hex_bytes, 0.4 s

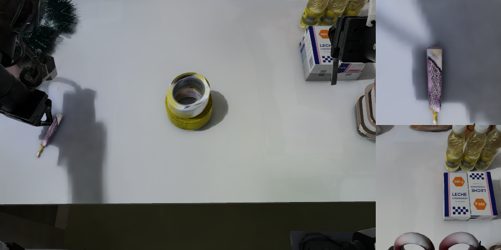R 275 431 365, 1 66 75, 100 -1 -1, 60. L -344 620 298, 5 100 2, 94 -4 -34, 47. Camera 699, -2 91 41, 100 2 0

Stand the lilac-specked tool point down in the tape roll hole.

800800800800800800C9D8D37F09647F851A7F87AD
